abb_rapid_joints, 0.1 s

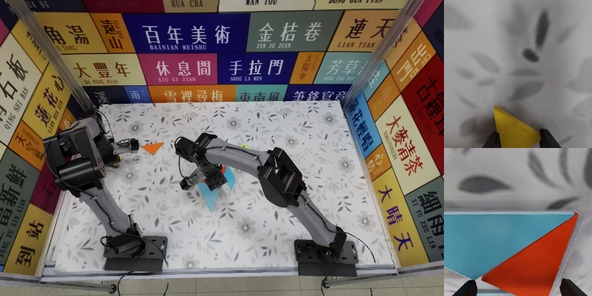R joints 60 138 117 -73 9 -59, 249 64 24, 8 -14 -99, 88 48 1, 76. L joints 24 110 70 -49 1 91, 309 453 14, 1 0 -100, -92 -39 -1, 34. Camera -141 35 906, 51 0 -86, 2 -100 1
T_ROB_R: MoveAbsJ [59.6,137.8,117.2,-73.0,8.9,-59.4], vmax, fine, tool0;
T_ROB_R: g_MoveTo 76.0;
T_ROB_L: MoveAbsJ [24.3,110.2,70.5,-48.8,1.1,91.1], vmax, fine, tool0;
T_ROB_L: g_MoveTo 34.4;

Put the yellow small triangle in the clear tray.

T_ROB_R: MoveAbsJ [59.7,137.9,117.6,-73.4,9.3,-59.3], vmax, fine, tool0;
T_ROB_R: g_MoveTo 74.9;
T_ROB_L: g_MoveTo 28.4;
